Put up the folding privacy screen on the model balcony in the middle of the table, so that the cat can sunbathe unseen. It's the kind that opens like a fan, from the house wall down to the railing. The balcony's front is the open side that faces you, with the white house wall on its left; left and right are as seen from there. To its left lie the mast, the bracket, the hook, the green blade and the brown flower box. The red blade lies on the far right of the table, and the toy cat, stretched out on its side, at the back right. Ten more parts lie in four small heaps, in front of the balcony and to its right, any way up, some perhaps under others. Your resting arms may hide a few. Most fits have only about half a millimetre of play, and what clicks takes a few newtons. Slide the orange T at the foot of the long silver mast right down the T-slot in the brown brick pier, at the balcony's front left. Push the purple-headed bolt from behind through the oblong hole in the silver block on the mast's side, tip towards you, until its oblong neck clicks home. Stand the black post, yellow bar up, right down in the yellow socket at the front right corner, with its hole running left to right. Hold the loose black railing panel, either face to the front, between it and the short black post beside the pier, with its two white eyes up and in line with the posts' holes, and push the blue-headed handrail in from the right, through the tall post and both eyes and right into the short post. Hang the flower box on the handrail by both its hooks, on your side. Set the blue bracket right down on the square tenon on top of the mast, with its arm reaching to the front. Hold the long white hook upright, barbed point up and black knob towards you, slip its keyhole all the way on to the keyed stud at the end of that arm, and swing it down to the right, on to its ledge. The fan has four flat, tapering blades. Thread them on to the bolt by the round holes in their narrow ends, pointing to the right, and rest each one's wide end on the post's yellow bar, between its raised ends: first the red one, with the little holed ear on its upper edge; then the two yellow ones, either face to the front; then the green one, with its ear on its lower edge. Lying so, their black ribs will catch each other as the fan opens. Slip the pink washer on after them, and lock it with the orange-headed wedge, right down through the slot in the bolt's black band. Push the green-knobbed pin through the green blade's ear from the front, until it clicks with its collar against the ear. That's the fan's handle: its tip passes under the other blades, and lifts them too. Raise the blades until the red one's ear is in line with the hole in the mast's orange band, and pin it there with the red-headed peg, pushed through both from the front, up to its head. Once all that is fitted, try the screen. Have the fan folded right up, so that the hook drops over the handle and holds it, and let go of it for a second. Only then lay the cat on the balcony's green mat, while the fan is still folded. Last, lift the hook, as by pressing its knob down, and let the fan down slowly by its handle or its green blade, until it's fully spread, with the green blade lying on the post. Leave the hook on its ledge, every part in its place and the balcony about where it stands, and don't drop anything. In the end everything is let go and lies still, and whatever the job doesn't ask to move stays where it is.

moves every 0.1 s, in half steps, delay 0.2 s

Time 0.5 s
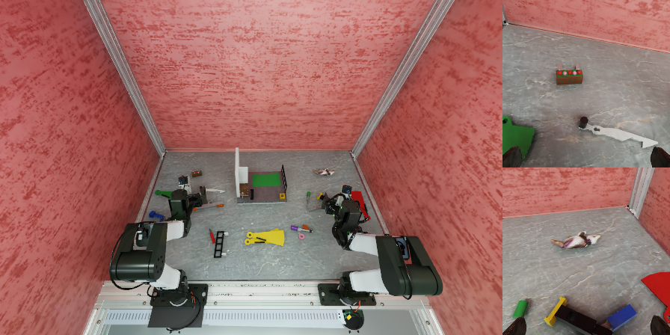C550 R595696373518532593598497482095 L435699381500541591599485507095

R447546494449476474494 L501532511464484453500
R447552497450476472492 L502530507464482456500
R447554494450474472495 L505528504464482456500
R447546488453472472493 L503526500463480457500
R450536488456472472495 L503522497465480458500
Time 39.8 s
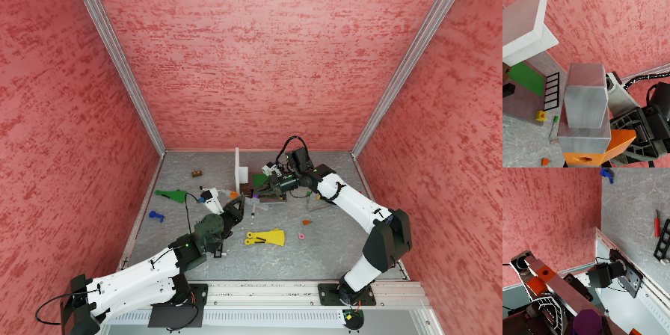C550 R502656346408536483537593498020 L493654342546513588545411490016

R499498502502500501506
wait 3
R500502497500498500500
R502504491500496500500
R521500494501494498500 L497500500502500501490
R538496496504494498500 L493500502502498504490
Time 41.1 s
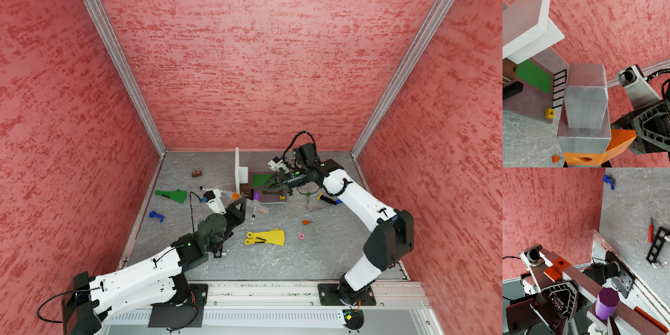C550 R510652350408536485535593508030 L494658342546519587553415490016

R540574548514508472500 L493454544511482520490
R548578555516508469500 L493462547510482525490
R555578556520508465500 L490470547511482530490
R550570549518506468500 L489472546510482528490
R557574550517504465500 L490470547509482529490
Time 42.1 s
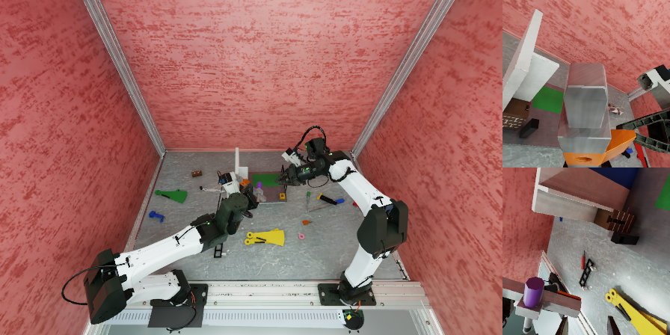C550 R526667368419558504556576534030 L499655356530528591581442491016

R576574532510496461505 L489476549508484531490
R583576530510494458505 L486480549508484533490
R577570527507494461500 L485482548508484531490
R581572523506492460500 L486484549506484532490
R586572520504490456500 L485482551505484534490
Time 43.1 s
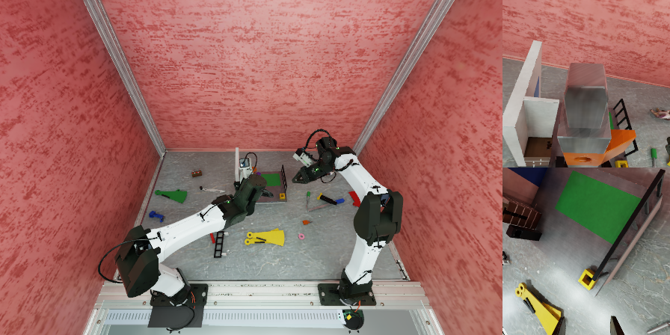C550 R549683382443581516573541554034 L502657371512536593598478496016

R597566495491482458500 L487490552506484527490
R592560492490484462500 L488488550506484521490
R596562488487482460500 L481506540504486517490
R597560483486478458500 L475524529502488513490
R588556481485480463500 L473528522502488510490
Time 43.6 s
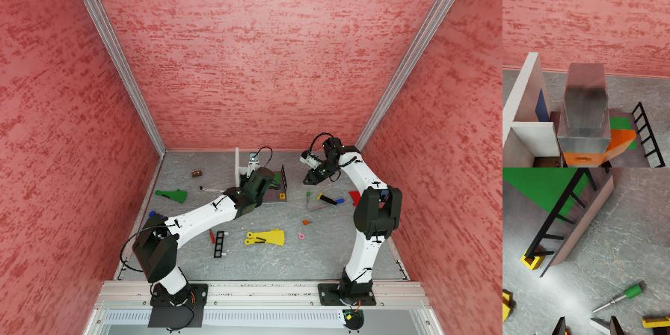C550 R565691386460590516574522564034 L504660379503538593600496499016

R590554475482480463505 L474520517502488507490
R589552471479480466505 L478510516505490504490
R583548472478480467500 L481496513506490502490
R569542470478484473500 L481494513507490501490
R559538466477488477500 L481492513506490500490
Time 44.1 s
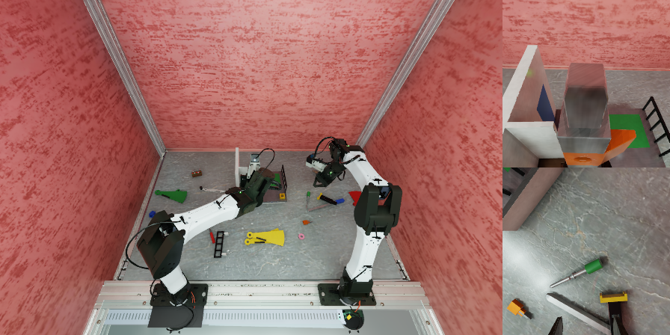C550 R578696387474596513569509572038 L503664380501539592600501499016

R551534465477492480500 L480492511506488500490
R547534467478494483500 L481494510506490500490
R545534467478496486500 L486496507503492500490
R540532469478498486500 L493500505
R538530469478498486500
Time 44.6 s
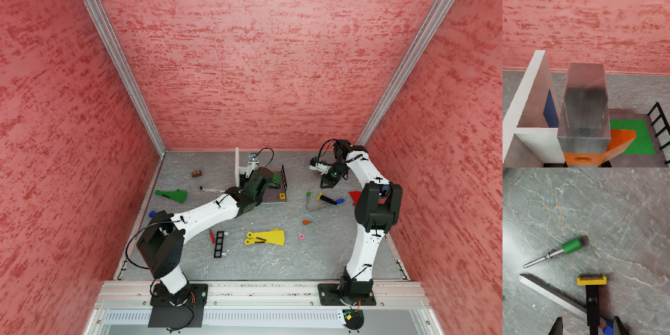C550 R586699388482598511564504576038 L501663381498537593600501502016

R536528468478498489500
R536530468478498489500
R532528467477500490500
R526526467478500492500
R520524467478502492500
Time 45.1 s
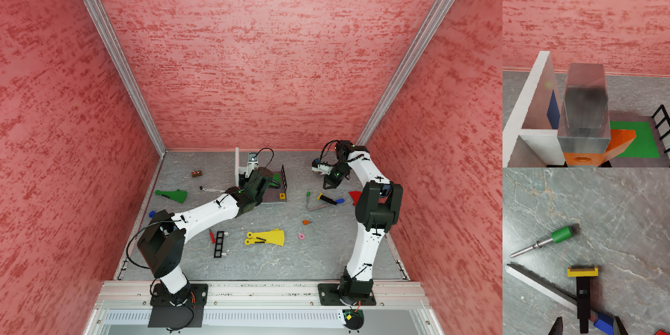C550 R590701388485598509563502578038 L501664382496537593600502504016

R519524466480502493500
R516522466480502493500
R516522466478502494500
R513522469480502496500
R511514475484502497500
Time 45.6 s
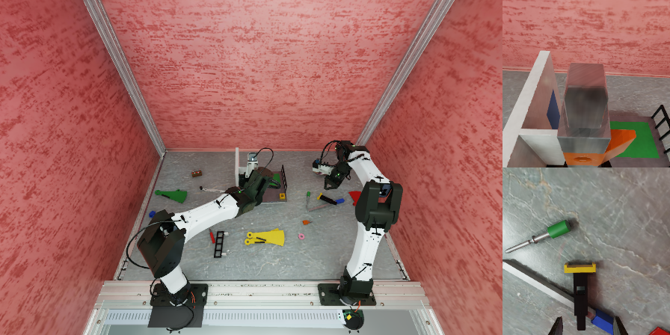C550 R591701387487599507562502578038 L501664382496537593600501504016

R506504484491502498500
R501498493
R498496499
R499496502
R497496503
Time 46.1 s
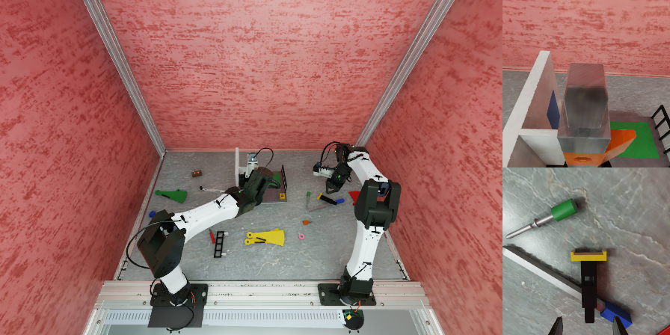C550 R593704383489599499563508577038 L501664382496537593600501504016

R497496503
R497496503
R497498503
R497498503
R497498503
R497498503
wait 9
L502504501
L499508504
L498514506
L495516506
L496514505
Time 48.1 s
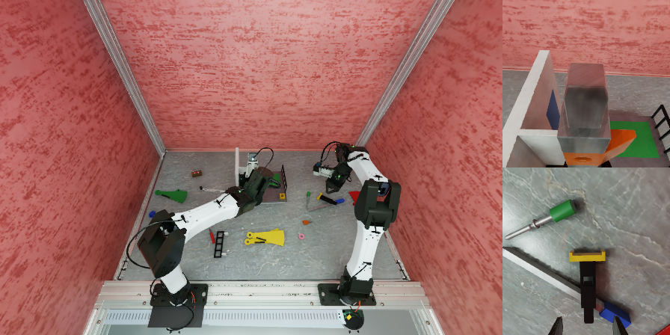C550 R593704384489599499563507577038 L500664382496538593600501504016

L497514500
L498516499
L500516497
L498516496
L497516497
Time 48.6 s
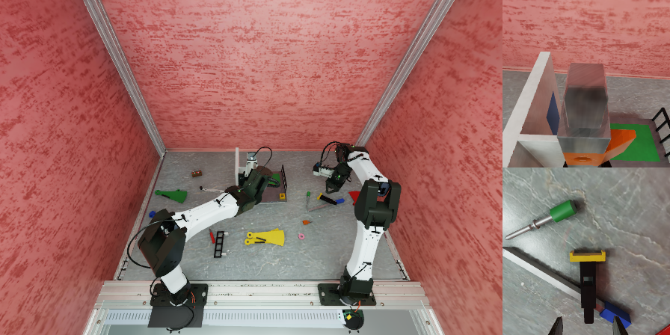C550 R593704384489599499563507577038 L500664383496537593600500504016

L497514497
L498506499
hold
hold
hold
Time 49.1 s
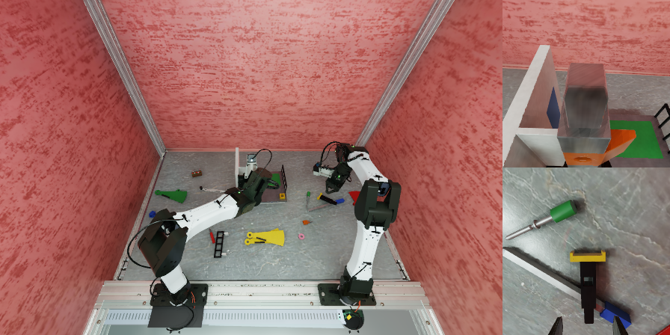C550 R593704384489599499563507577039 L500666383496537593600501504016

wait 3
L498498499
L497496497
L497496497
L497496497
L497496497
L497496497
L497496497
L497496497
L497496497
L497496497
L497496497
L498496499
L498496499
L498496499
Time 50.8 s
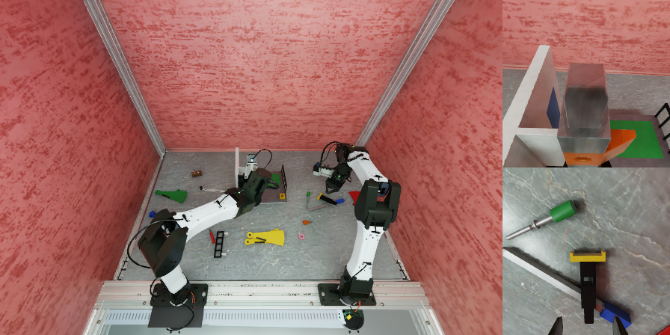C550 R593704384489599499563507577039 L500666383496537593600501504016

hold
hold
hold
hold
hold
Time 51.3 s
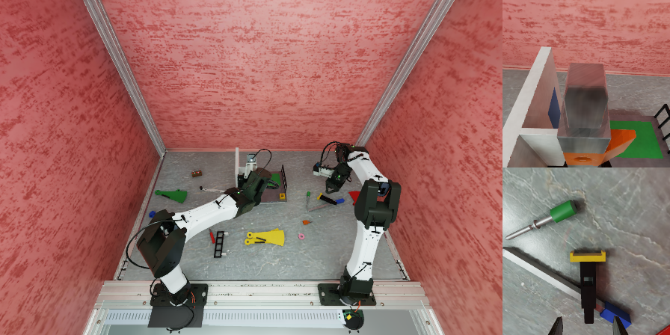C550 R593704384489599500563507577039 L499666382496537593600501504016

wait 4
L503502503
L503502505
L503502505
L503502505
L505502504
L506502502
L506502502
L506500502
L505500504
L505500504
L505500504
L505500504
L503498503
L503496503
L502494501
L502496501
hold
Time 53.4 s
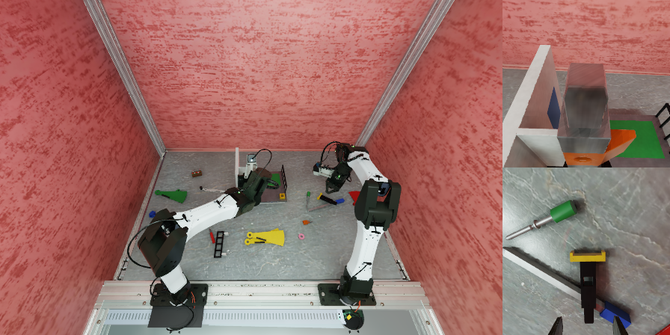C550 R593704384489599500563507577039 L500666383496537593600501504016

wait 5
L500500500
L498500499
L498502499
L498506499
L498508499
L498508499
L497512497
L497514497
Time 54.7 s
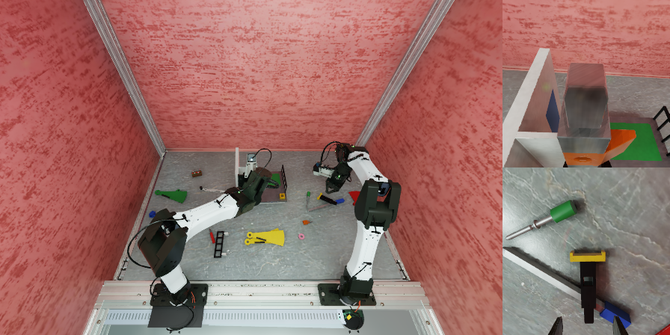C550 R593704384489599500563507577039 L500665383497537593600500504016

L498516496
L495516496
L495518496
L495520496
L495522496
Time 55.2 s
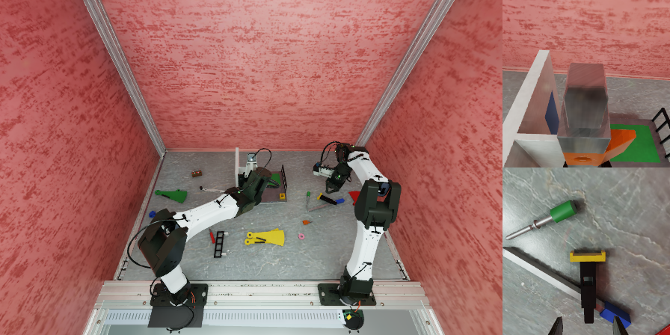C550 R593704384489599500563507577039 L500665383497536593600499504016

L497522495
L495520496
L497514497
L497512497
L498510499
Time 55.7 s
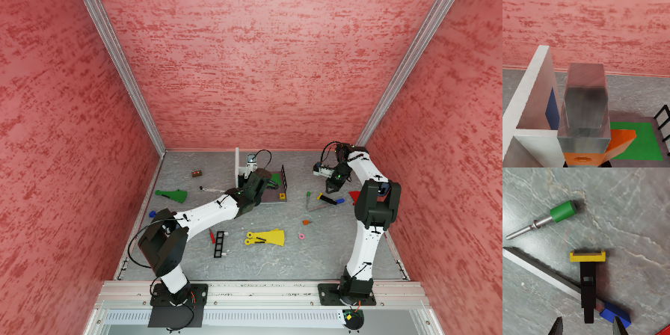C550 R593704384489599500563507577039 L500667383496537593600500504016

L497512497
L496514499
L496516499
L496518499
L498524496
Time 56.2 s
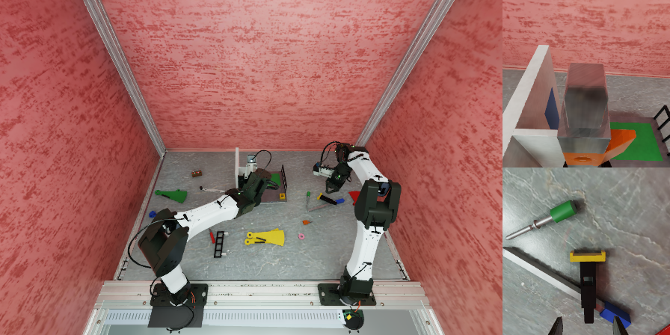C550 R593704384489599500563507577039 L500667383497536593600499504016

L501530496
L502530494
L502536494496502505490
L501542496495502506490
L500544494493502505490
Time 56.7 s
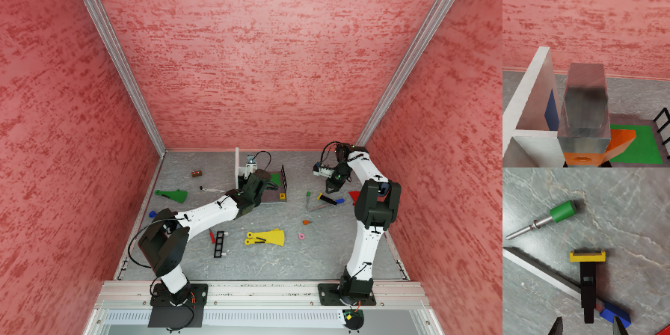C550 R593704384489599500563507577039 L500667383497534594600499504016

L500500500500500500490
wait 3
L500500497494502500490
L498500493492502503490
L502482491490504502490
L505464488490504499490
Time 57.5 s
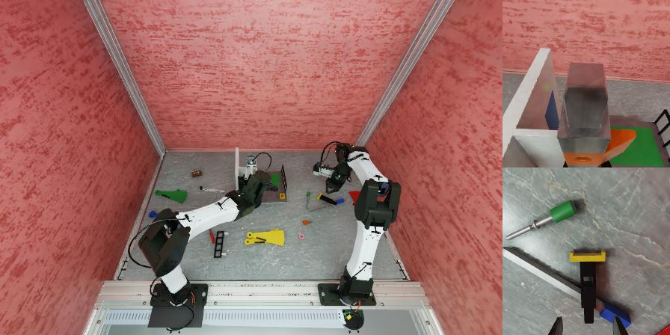C550 R593704384489599500563507577039 L500667383496533594600499504016

L502464489493502496490
L499468492
L498478490
L497478492
L498474493
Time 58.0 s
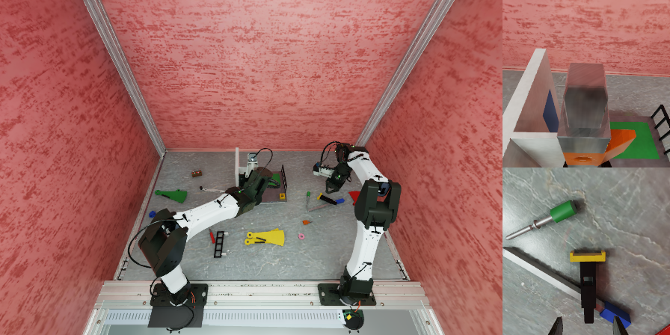C550 R593704384489599500563507577039 L501665383497538593600501503016

L498470493
L500470494
L498472496
L497480497
L498492499
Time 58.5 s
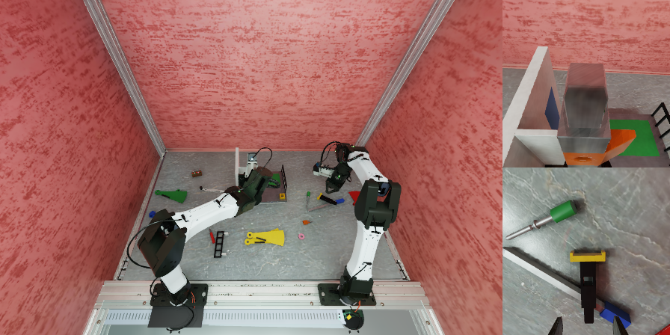C550 R593704384489599500563507577039 L500664382497538592600500503016

hold
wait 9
L493500502502496504490
L487496502503494505490
L489496504503494505490
L492504503502496504490
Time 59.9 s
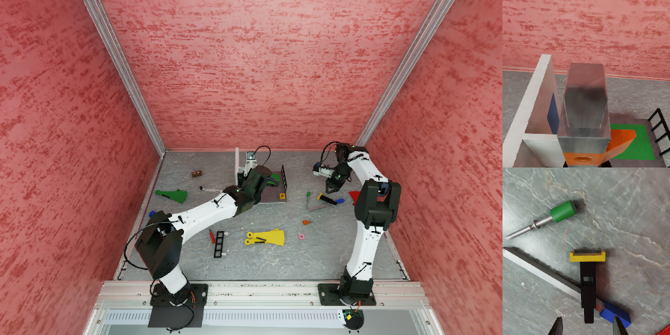C550 R593704384489599500563507577039 L500662382497537593600498504016

L493510505
L495516506499500504490
L500522506
L503528505498502506490
L505534504496504507490
L503540505495504506490
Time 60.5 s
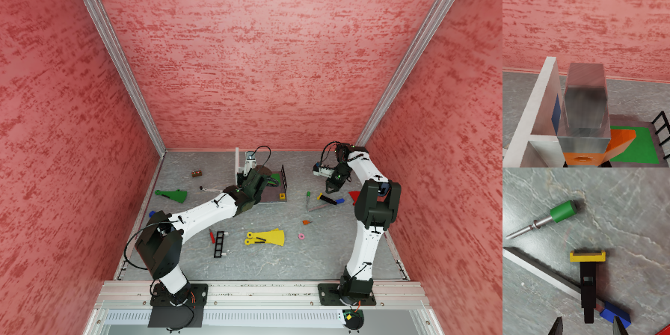C550 R593704384489599500563507577039 L499661382495536593600499505016

L505542504493504508490
L503540503495504506490
L503536503495504506490
L503534503495504506490
L503530503496504505490
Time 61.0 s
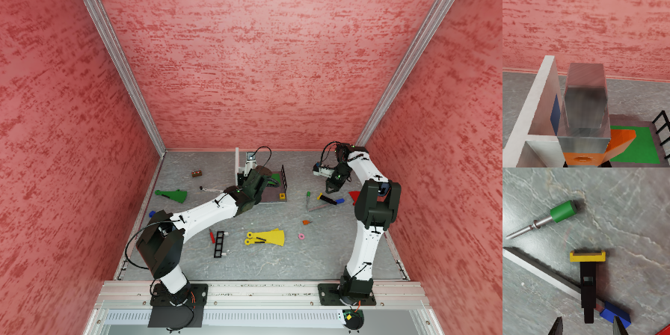C550 R593704384489599500563507577039 L499662383495536593600500505016

L503530503496504505490
L503528503496504505490
L503518503
L500506503
hold
